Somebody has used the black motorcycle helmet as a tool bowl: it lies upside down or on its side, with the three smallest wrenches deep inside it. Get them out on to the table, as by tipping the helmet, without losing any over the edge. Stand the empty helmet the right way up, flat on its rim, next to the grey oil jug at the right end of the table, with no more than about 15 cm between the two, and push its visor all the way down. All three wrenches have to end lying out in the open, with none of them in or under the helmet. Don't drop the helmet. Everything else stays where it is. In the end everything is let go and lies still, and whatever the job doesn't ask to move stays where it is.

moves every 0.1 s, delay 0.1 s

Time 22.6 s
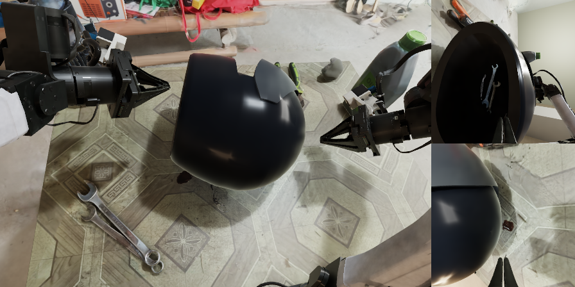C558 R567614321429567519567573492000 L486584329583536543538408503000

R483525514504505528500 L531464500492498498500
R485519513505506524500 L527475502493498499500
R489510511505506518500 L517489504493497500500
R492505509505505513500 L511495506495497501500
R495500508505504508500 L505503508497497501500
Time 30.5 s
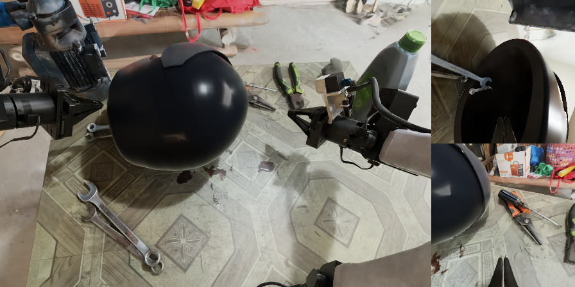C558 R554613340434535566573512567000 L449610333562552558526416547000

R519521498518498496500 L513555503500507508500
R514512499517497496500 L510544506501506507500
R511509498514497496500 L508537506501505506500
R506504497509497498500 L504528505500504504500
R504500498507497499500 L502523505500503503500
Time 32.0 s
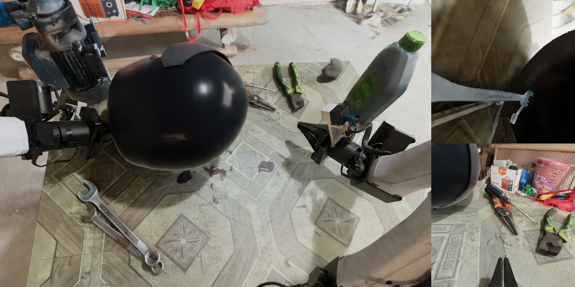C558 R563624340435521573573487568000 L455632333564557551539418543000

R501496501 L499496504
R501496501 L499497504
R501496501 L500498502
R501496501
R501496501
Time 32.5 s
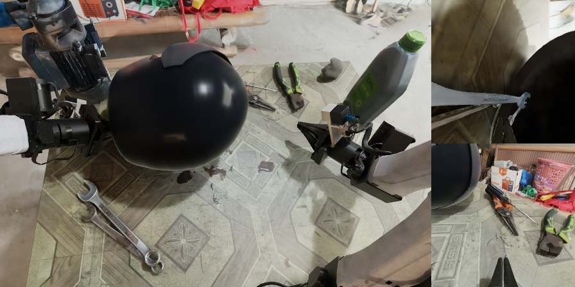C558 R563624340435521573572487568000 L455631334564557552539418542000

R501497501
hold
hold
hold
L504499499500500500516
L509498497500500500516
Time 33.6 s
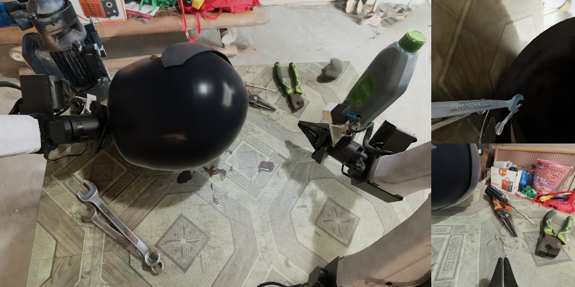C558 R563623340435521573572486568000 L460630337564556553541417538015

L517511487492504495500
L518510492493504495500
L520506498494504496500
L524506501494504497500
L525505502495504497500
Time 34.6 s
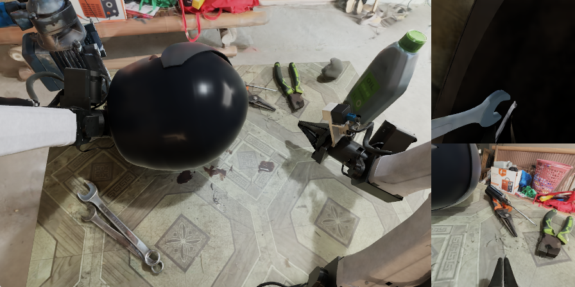C558 R563623340435521573572486568000 L477630338572555543542417536015

L522502497
L524503494497501499500
L525503491496502499500
L522506488495502500500
L519508486495502500500
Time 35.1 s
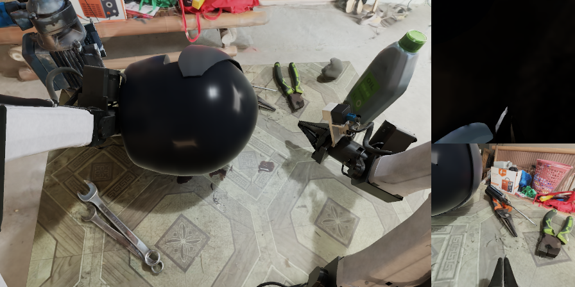C558 R563623340435521573572486568000 L486628339572554543543416533015

L512508489496500501500
L507508490497499503500
L500506489497499503500
L495502487497499503500
L489492481497500503500
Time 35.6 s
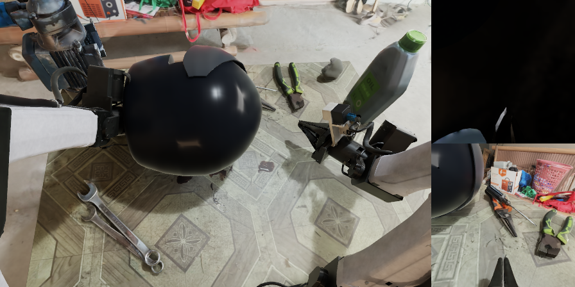C558 R563623340435521573572486568000 L487628339572554543543416534015

L481482477497500502500
L475476483499498501500
L470473492502495500500
L468465497502494499485
L468458497501493498485
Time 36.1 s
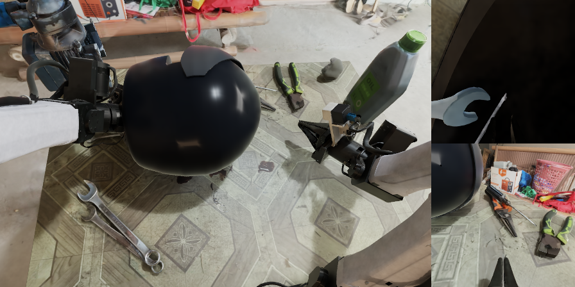C558 R563623340435521573572486568000 L481623336569559543544420539009

L474439504504493497500
L480417513508494496500
L493403520511497494500
L499396523512498491500
L512408518510501489500
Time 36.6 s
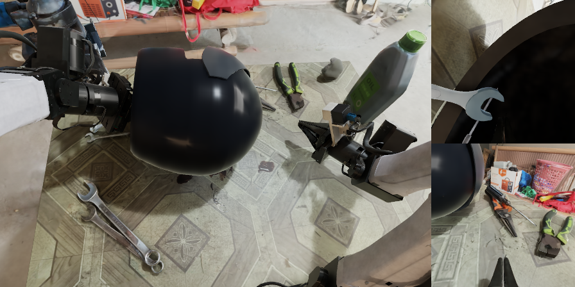C558 R563623340435521573572486568000 L474612337565562543542423547000

L523432509504505488500
L528453504499506489500
L531465502498508489500
L526481499497507491500
L517491498496505493500
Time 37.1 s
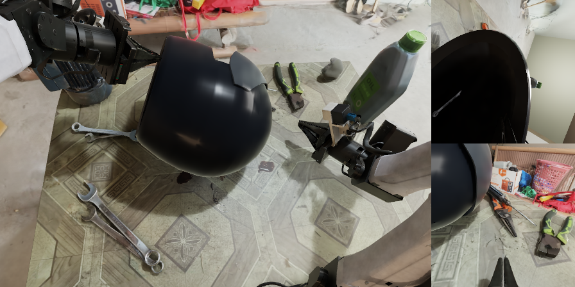C558 R563623340435521573572486568000 L479584345571551549536414537000

L510496496495504494500
L509498495496504495500
L507500495496503496500
L505500495497502497500
L505500495497502497500
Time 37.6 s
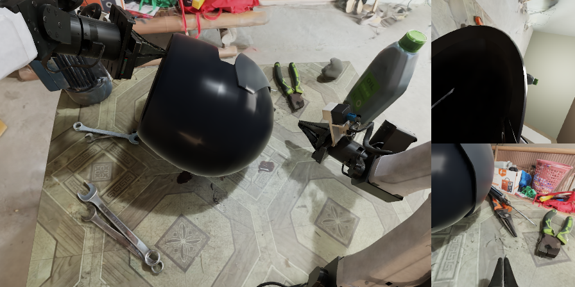C558 R563623340435521573572486568000 L482582346574548546533413537000

L505500495497502497500
L504500495497502497500
L503500497
L502501499
hold
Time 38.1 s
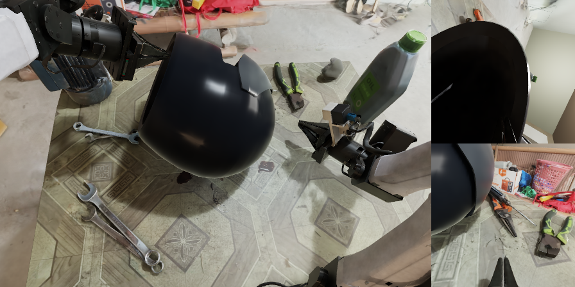C558 R563623340435521573572486568000 L483582345577548543532414539000

hold
hold
L498500501
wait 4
R501502498497500502500 L495501498501500501500
R503503497493500504500 L492502496
R503503495487501508500 L487506491504502504500
R503500495485501510500 L480511486506504506500
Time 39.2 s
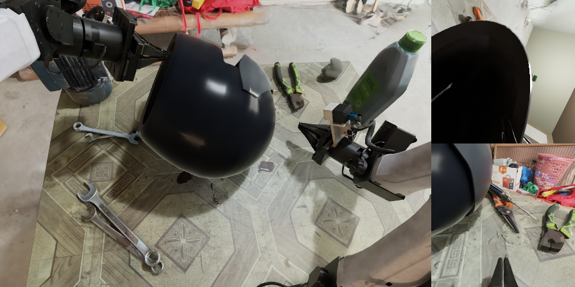C558 R564625339435524572574495568000 L483582345577547543532413539000

R504498494479501514500 L474522480512508512500
R505498493473502518500 L471525476518512516500
R506496492471503520500 L473527475524517520540
R506495492471503520500 L475528476528520523540
R507496492469504520500 L480529479529520524539
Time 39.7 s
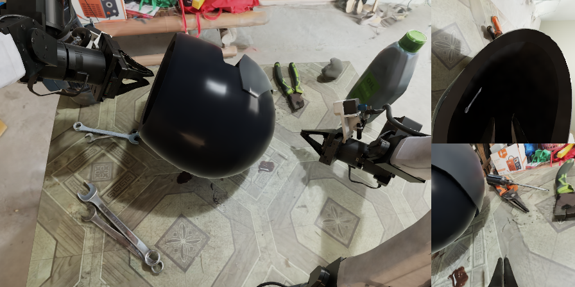C558 R565625335430535562571543556000 L474594339574554541548416523028

R507500492468504520500 L483528482529519524517
R507507491465504521500 L486522487526516521508
R506512489463503521500 L488518489522514519500
R506512491467502519500 L491511492517510515500
R506511492471502517500 L493506494513507512500
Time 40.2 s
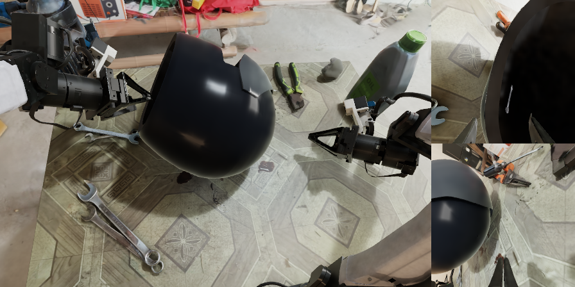C558 R568622330421541546553583518000 L470606335571558540567427488055

R504511494476501514500 L494502495509503508500
R503511494479501512500 L495499494506502506500
R502511496485500509500 L495498493504500504500
R501511497489500507500 L496497493503500504500
R500510499494500504500 L496497493503500503500
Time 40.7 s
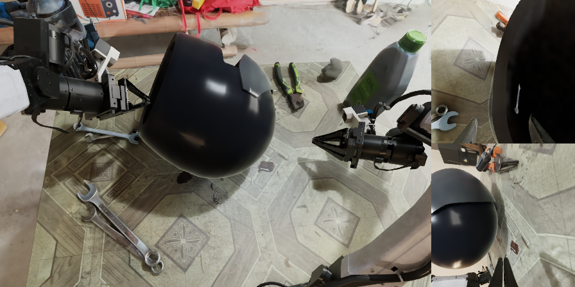C558 R569622327415539536539592492000 L469608335569559542570432480055

R499510499496500503500 L496496494503500503500
R499509499497500503500 L497496495502500502500
R498509499497500503500 L497498498
R499509499497500503500 L497501498
R498507499498500503500 L498502499
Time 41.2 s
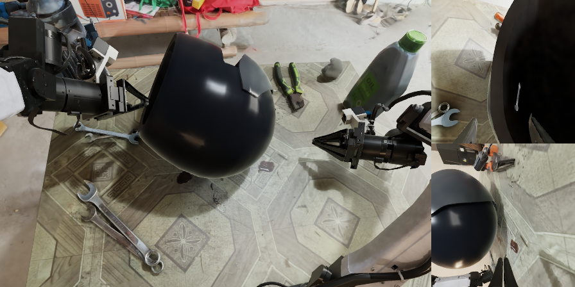C558 R570623327415539534537592488000 L469607334568560543572434477055

R499504499
hold
hold
hold
hold
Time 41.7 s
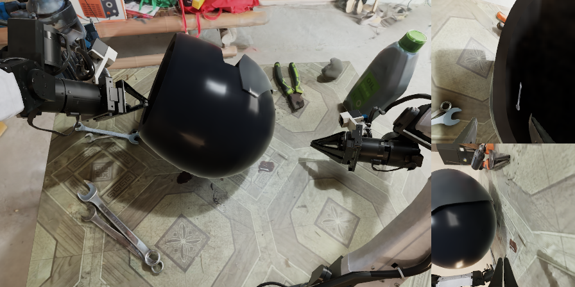C558 R569625327414538533536592486000 L468607334567560543572435478055

L505504502
L510509505499501500500
L518516510497502501500
L524524513494503501500
L525528516494503501500
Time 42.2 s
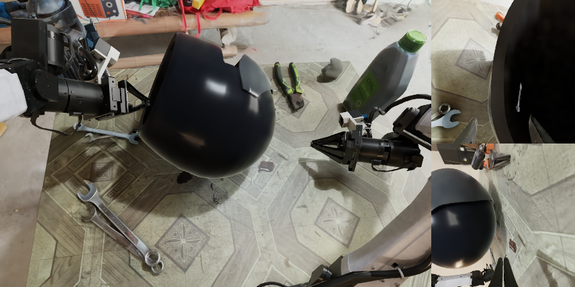C558 R569625327414538533536592487000 L470609334567561542573435477055

L522525518495502501500
L515515516497501500460
L512510514498501500460
L509508511500501500463
L511505509501502500475
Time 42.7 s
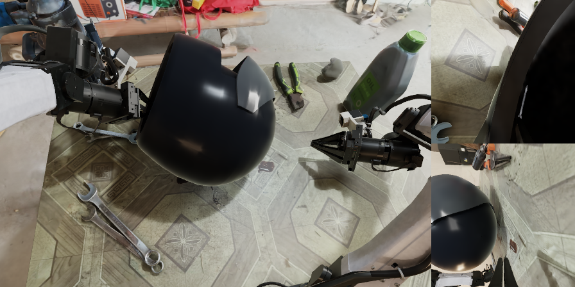C558 R569625327414538534535593487000 L475615337568564537573435480025

L508508508500501500476
L508508508500501500476
L515509503498503497490
L522511498497505495490
L532512490496506491490
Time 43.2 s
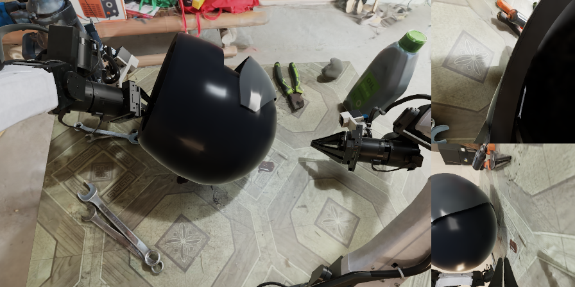C558 R569625327414538534535593487000 L476615337568563537572434480025

L540514481494508488490
L542517474492507486490
L540518470491506486490
L540518466490505486490
L539517465490505488490
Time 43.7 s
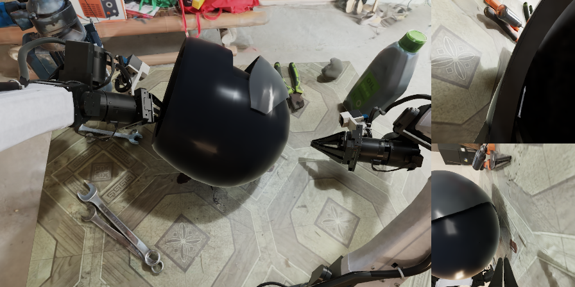C558 R569625327414538534535593487000 L483617337573556538566429478025

L539516464491505489490
L538515464492504489490
L537514464492504490490
L536514465491504491490
L536512466492504493490
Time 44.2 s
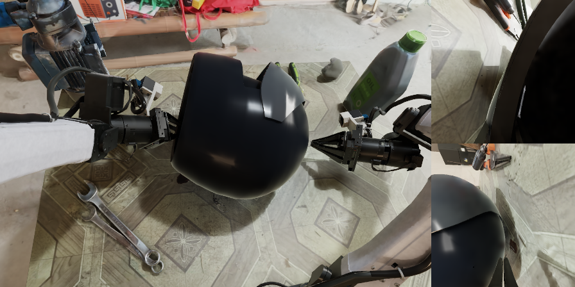C558 R569625327414538534535593487000 L493622329580547538556420481025

L537513465491503494490
L500500500500500500490
L500500500500500500490
L497500502
L498501501
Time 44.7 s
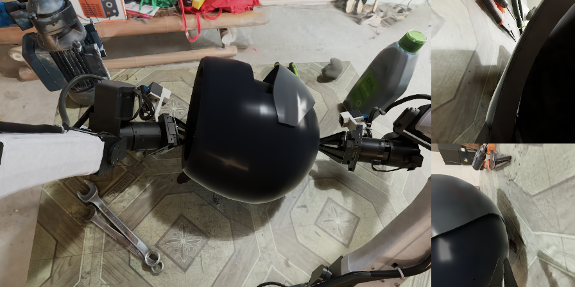C558 R569625327414538534535593487000 L498622327581545538554418482025

L498501501
L498501501
L498501501
L498501501
L498501501
L498501501
L498501501
L498501501
L498501500
L498501500
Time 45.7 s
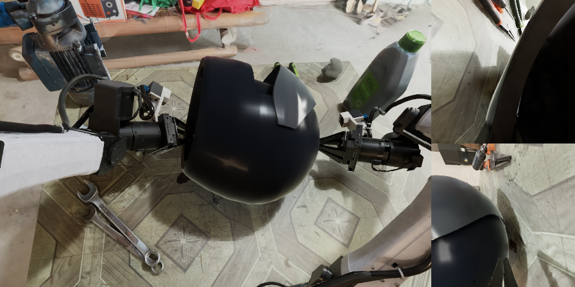C558 R569625327414538534535593487000 L498622327581544538554418480025

hold
hold
L499501500499499500524
L499501500499499500524
L499501500499499500520
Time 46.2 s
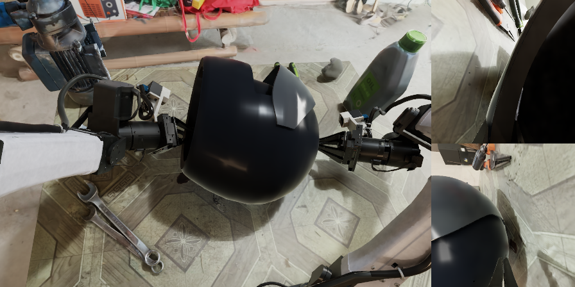C558 R569625327414538534535593487000 L497622327581544538554418479037

L504501498
L505501497
L505500497
L503498497
L501496496
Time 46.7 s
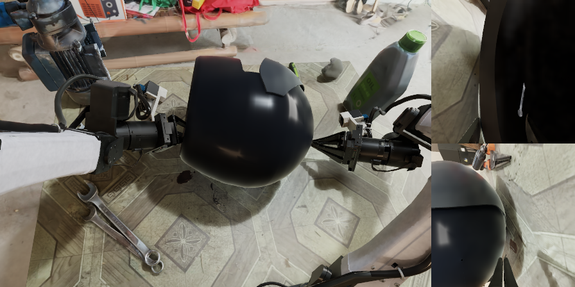C558 R569625327414538534535593487000 L496623328580545540555419480047

L495492493
L489488489
L482480485
L476473485503501499500
L477466491502500497500
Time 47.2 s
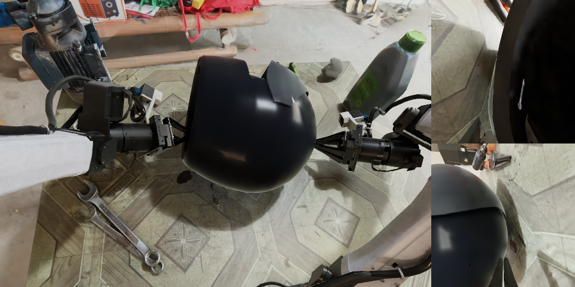C558 R569625327414538534535593487000 L492621325580547538555418485048

L482463497499498496500
L487452503494496494460
L490436510493494492460
L498418516492492491474
L504411515490492491493
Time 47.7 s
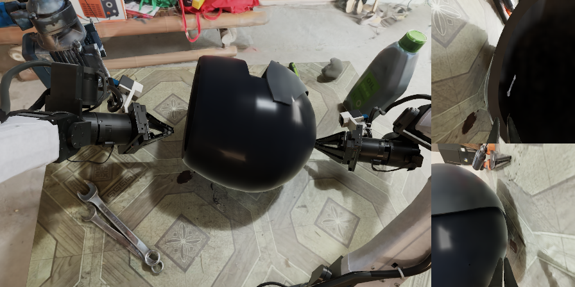C558 R569625327414538534535593487000 L485610323579549536553415500004

L516413513486493491500
L525418511484494492500
L535432508483496493500
L538449509482497494500
L535474509482497496500
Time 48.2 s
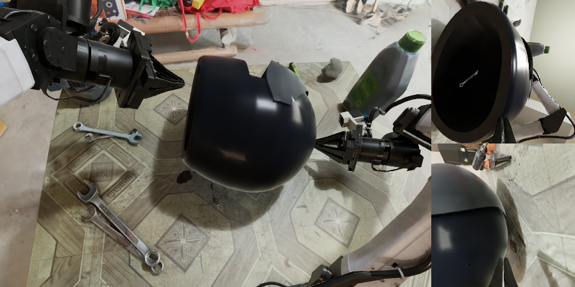C558 R569625327414538534535593487000 L492581326581549532545413519000

L530486508483498498500
L521491506488498499500
L515491506493498499500
L508493505496498500500
L504495504498498500500
